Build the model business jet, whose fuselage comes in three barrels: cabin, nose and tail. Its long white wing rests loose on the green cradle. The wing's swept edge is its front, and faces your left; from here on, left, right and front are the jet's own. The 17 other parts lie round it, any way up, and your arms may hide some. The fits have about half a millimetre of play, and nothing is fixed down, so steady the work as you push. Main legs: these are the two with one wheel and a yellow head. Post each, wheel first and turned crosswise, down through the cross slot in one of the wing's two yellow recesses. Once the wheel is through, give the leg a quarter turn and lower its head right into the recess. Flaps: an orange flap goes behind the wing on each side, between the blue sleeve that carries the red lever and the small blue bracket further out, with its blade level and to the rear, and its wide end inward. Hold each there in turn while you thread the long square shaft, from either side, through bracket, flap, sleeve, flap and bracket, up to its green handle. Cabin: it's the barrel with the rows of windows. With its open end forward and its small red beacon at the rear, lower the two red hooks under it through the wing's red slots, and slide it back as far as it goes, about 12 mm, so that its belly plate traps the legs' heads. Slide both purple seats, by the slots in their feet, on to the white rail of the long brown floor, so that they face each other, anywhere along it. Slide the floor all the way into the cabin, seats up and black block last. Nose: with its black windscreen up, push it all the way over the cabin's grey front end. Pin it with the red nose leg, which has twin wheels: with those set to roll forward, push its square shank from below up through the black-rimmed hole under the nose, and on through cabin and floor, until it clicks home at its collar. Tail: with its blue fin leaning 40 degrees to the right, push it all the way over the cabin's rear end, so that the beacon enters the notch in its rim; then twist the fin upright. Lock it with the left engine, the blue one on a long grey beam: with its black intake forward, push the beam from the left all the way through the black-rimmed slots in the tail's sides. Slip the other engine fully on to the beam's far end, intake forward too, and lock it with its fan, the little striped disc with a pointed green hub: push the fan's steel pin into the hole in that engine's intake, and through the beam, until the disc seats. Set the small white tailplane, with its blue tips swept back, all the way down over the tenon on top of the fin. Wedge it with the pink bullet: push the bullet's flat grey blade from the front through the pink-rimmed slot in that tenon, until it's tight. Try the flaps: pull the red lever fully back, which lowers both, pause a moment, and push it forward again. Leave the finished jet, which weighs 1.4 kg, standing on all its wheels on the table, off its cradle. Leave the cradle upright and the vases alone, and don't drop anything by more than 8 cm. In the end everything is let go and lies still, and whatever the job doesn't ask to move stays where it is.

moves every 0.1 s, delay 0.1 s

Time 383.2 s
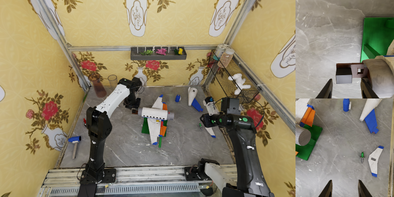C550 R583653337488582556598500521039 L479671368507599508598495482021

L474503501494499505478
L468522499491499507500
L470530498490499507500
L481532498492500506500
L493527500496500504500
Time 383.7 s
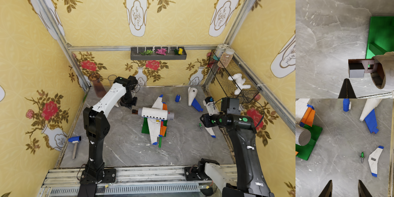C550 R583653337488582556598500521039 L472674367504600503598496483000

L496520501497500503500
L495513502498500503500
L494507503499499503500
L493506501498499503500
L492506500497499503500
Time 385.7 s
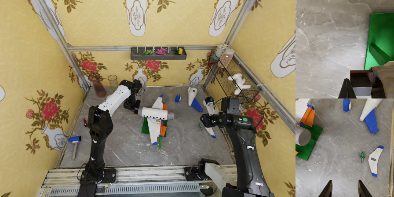C550 R583653337488582556598500521039 L477679367502600501598499481000

L504497499
L504497499
L504497500
L504497500
L503497500
L502498499
L502499499
L502499499
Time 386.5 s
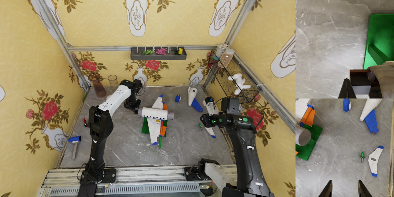C550 R583653337488582556598500521039 L478679367502600501598499482000

L502499499
L502500499
L502500500
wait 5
L493489501502500499500
L484479503503499499500
L476471509508496499500
L470465515513493499500
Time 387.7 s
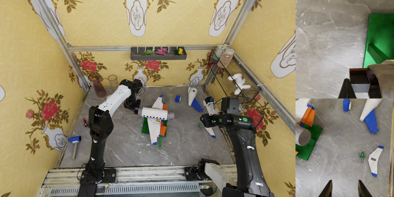C550 R583653337488582556598500521039 L478677367502600502598498482000

L460472523517488501540
L454480530519483504540
L459490527516485505540
L459498532517483506540
L458500534518481507540
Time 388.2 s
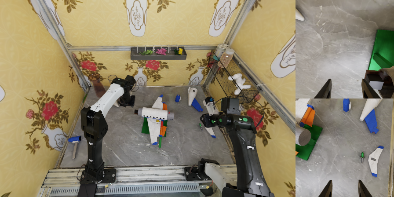C550 R583653337488582556598500521039 L468674374501599514600500495064

L461496530518483506528
L458493534520482506511
L456493536522480506500
L459492533520482506500
L457495535520481506500
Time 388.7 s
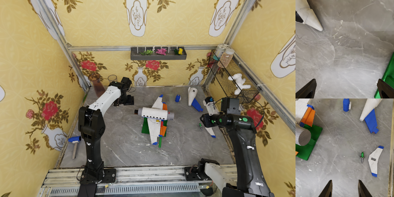C550 R583653337488582556598500521039 L458680382492596526599504513091

L455496536521480507500
L458496532520482506500
L456499533520481507500
L455500535521480507500
L457500533520481507500
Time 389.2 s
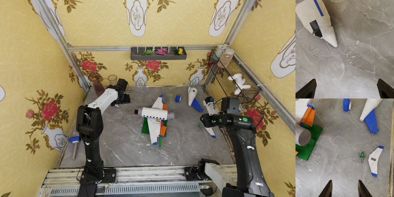C550 R583653337488582556598500521039 L449685392483591539595505530091

L455505533519480507500
L455510532518480507500
L455515531516480507500
L462512522512484507500
L465508519511485506500
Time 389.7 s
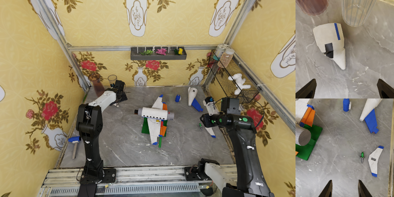C550 R583653337488582556598500521039 L439690401473583549589502546091

L468504516511486506500
L468505515511487506500
L467507512509487506500
L468507509507488506500
L470505509507489506500
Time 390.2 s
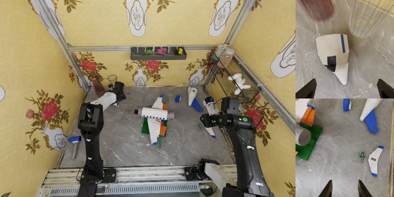C550 R583653337488582556598500521039 L435693406467578553585500553091

L471504508507490506500
L471504507506490506500
L471504506506490505500
L472504504505490505500
L474502503504491505500
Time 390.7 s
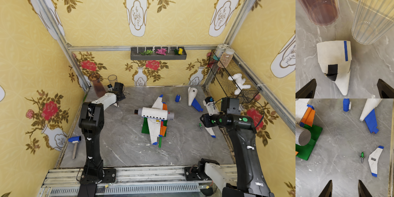C550 R583653337488582556598500521039 L433695408464576555583498556091

L476500501503492505500
L477500500503493505500
L477499500503493505500
L477499500503493505500
L480499499502494504500
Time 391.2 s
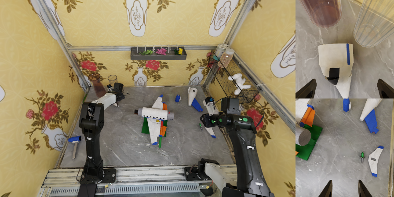C550 R583653337488582556598500521039 L430695409461574555581499559091

L487499499502496503500
L495499500501498502500
hold
L502498501
L503499500
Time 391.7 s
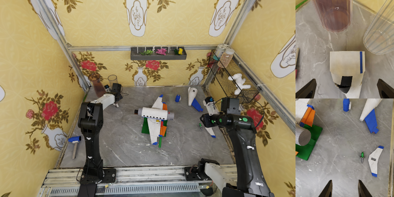C550 R583653337488582556598500521039 L426695408457572554578500562091

L503499500
L502499501
hold
L496508507
L493514512
L493517514
L491516515500500500500
L491510515
L493505516
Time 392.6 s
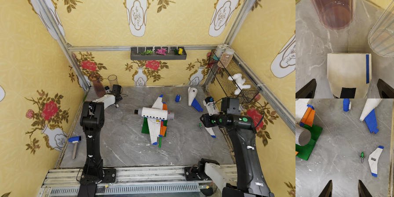C550 R583653337488582556598500521039 L424702411455573552577502564091

L495504514
L496504512
L497505510
L497505510
L496505510
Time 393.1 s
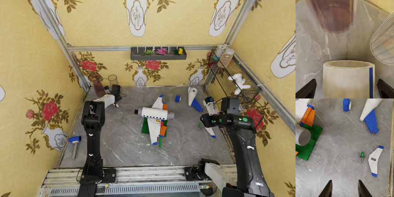C550 R583653337488582556598500521039 L422704414455572552577501564091

L497504510
L498503508
L500501507
L501500506
L501499506
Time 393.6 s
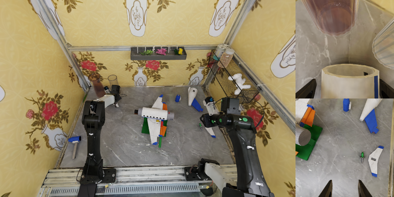C550 R583653337488582556598500521039 L421705415455572552576501564091

L501500505
L501500505
L501500504500502499462
L501500503500501499462
L500500501500501500479
L500500500500500500486
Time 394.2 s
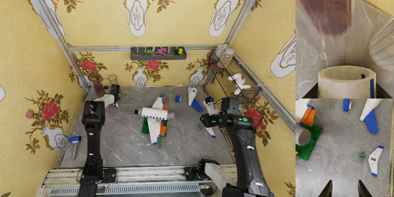C550 R583653337488582556598500521039 L421705416456572553578501563068

L500500500500500500486
L500500500500500500486
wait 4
R485498504501492499531 L500488500
R470497507502484497531 L500475499
R473496507502486497517 L500476499
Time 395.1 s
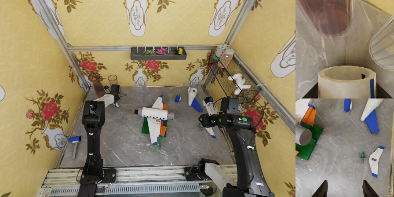C550 R579653337485583554596500527069 L421705416457573553578501562068

R473494510503485496500 L504466491503505504490
R472491513505483495500 L508456483506510507490
R476490512505486496500 L508456484506510507490
R473488514507484496500 L509448481509513509490
R470488515507482495500 L515443483513517510490
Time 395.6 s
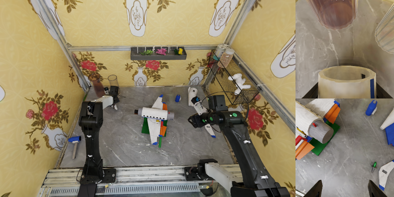C550 R568654339476584549589498546070 L421703409458574553583508556068

R475488513507485496500 L514450485512514509490
R472490514507483496500 L516445488514517510490
R469490514507482495500 L516443490517519510490
R459491516508477495500 L517444480516521512490
R456492518508475495500 L519442479516523513490
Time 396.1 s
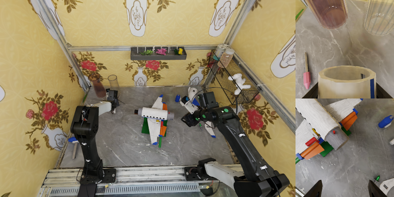C550 R555654341468584544574493567070 L425696396462568563592517536068

R457494518508475495500 L521441484518524513490
R456494518509475496500 L521443485518525514490
R454495517509474496500 L521447485517525514490
R454496516508473497500 L522449485517525514490
R452497516508473497500 L523451486517525513490
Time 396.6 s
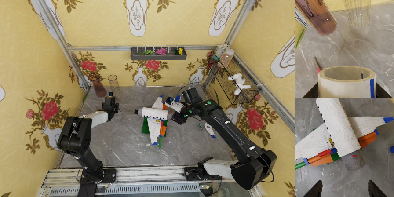C550 R539656346462585536548486586070 L430688385474559576595531509068

R451499515508472498500 L523452486517525513490
R451501513507472498500 L523454487517525513490
R451502513507472498500 L522455487517525513490
R464499509506479500500 L518460493516519509490
R464500508506479500500 L519462494516519509490
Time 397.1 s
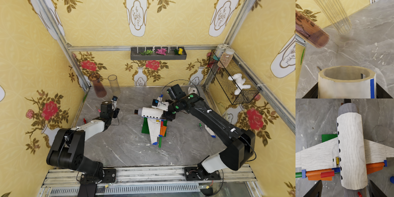C550 R522660351457586526518480596070 L436682378488552585588545485068

R462502508505478499500 L520463493516520509490
R466500507504481500500 L516465494515516507490
R478500503503487500500 L517464493515518508490
R491497499502493501500 L520463494516520509490
R494493499502496502500 L522465491517523510490
